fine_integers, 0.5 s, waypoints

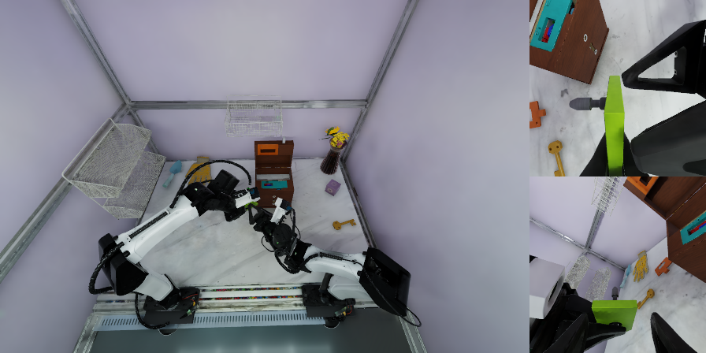R 265 -24 243, 86 51 -3, 25 -46 -85, 60. L 272 25 225, 26 -44 -86, -94 -32 -12, 8. Camera -109 -49 904, 63 -2 -78, -3 -100 0
26470,-2445,24348,-16946,4135,-12024,6024,27160,2497,22465,22844,-16873,7216,778

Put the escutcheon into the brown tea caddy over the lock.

27472,-1718,24844,-16734,4147,-12023,6145,27164,2520,22423,23001,-16768,7205,202
